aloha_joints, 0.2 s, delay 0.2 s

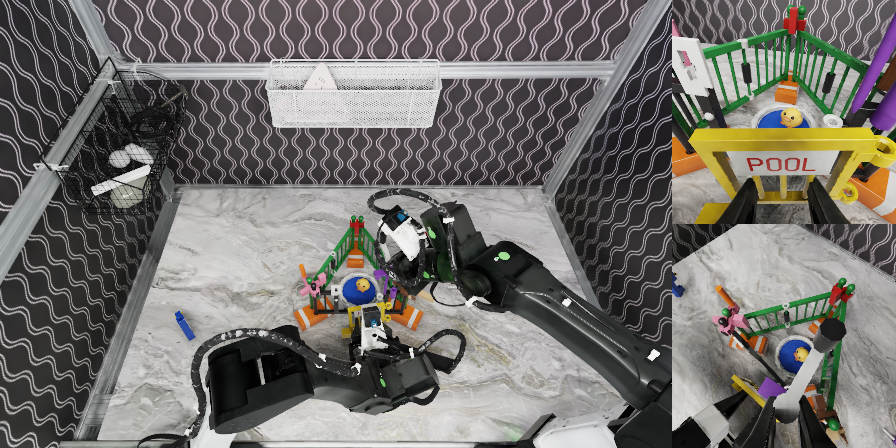R joints 37 81 74 -38 -9 -3, 304 -46 242, 48 54 -70, 71 -70 -6, 16. L joints -73 113 57 -6 -70 -64, 259 -5 82, 95 12 -30, 14 -99 6, 38. Camera -125 56 891, 63 1 -78, 0 -100 -1
[-1.271, 1.965, 0.993, -0.111, -1.216, -1.117, 0.40, 0.652, 1.416, 1.285, -0.658, -0.151, -0.057, 0.18]

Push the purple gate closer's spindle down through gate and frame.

[-1.235, 1.976, 0.957, -0.039, -1.258, -1.035, 0.29, 0.652, 1.408, 1.290, -0.626, -0.166, -0.049, 0.03]
